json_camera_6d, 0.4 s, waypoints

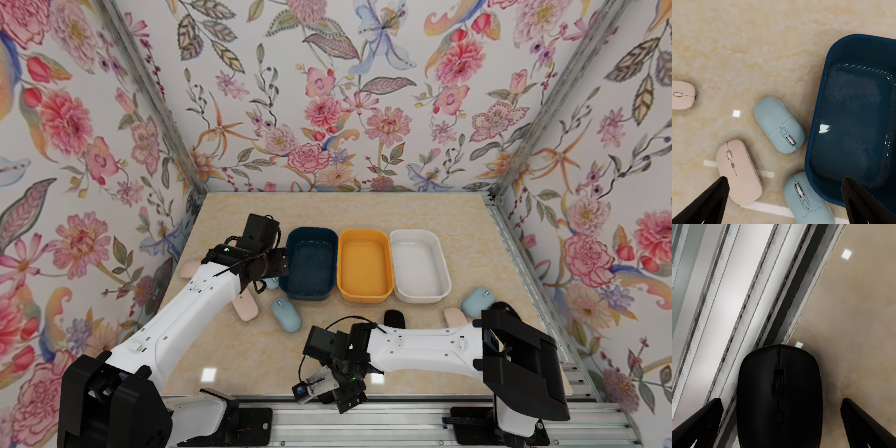R -2 385 676, -22 71 67, -43 -69 59, 86. L -188 103 731, -12 12 99, 99 -10 13, 82. Camera 793, 0 -64 -77
{"right": {"position": [-0.002, 0.385, 0.676], "rotation": [-0.877, 0.162, -0.452, -0.429, -0.688, 0.585], "gripper": 0.086}, "left": {"position": [-0.188, 0.103, 0.731], "rotation": [-0.118, -0.988, 0.104, 0.986, -0.104, 0.130], "gripper": 0.082}}

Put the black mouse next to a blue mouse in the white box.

{"right": {"position": [0.003, 0.394, 0.685], "rotation": [-0.887, 0.154, -0.436, -0.413, -0.690, 0.594], "gripper": 0.026}, "left": {"position": [-0.245, 0.173, 0.765], "rotation": [-0.432, -0.857, 0.282, 0.886, -0.345, 0.310], "gripper": 0.081}}
